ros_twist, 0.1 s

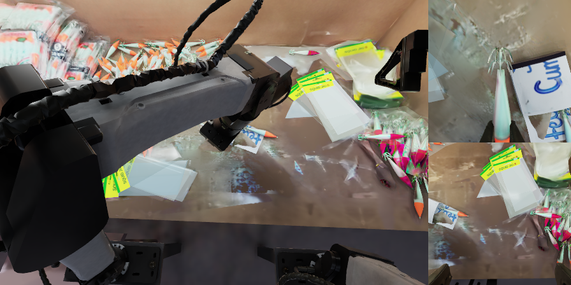R 272 -274 311, 45 -1 -89, 0 -100 1, 93. L 287 11 94, 20 24 -95, 80 -60 2, 14. Camera 56 -1 549, 42 4 -91, 4 -100 -2

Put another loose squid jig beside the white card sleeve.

right_twist: {linear: {x: 0.000, y: 0.000, z: 0.000}, angular: {x: 0.00, y: 0.00, z: 0.00}}
right_gripper: {position: 0.093}
left_twist: {linear: {x: -0.024, y: -0.094, z: -0.021}, angular: {x: 0.01, y: 0.00, z: -0.04}}
left_gripper: {position: 0.010}
